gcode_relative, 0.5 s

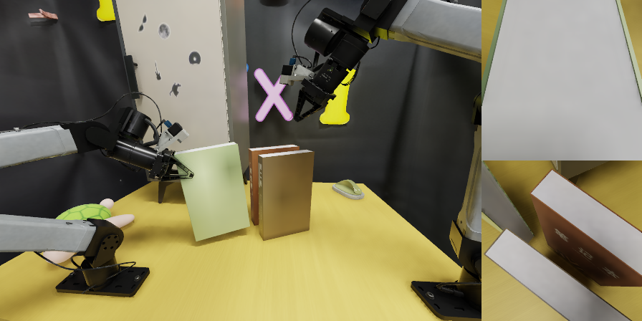R 200 -90 365, 34 53 -78, 84 -54 0, 0. L 146 213 232, 31 -82 -47, -94 -35 1, 39. Camera -307 12 384, 96 12 -26, 11 -99 -5

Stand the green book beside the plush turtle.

T1 G91 G1 X-28.8 Y0.9 Z-32.3 A1.5 B-2.1 C-4.6 S59.6
T2 G91 G1 X3.9 Y20.0 Z2.9 A4.0 B1.1 C10.0 S0.0
